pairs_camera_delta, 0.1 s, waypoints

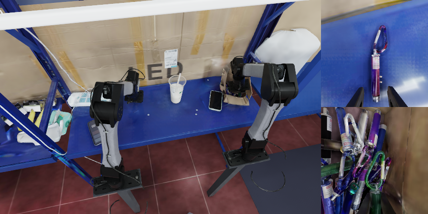R 471 -90 1037, 40 35 85, 92 -9 -39, 14. L -144 -47 1045, 4 18 98, 100 4 -5, 35. Camera 815, -1 -62 -79

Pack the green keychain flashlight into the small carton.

R: position x=-3 y=+1 z=+3 rotation rx=+0.3 ry=-0.5 rz=-0.1 grip=-14 | L: position x=+0 y=+7 z=+3 rotation rx=-0.2 ry=-0.3 rz=+0.2 grip=+1
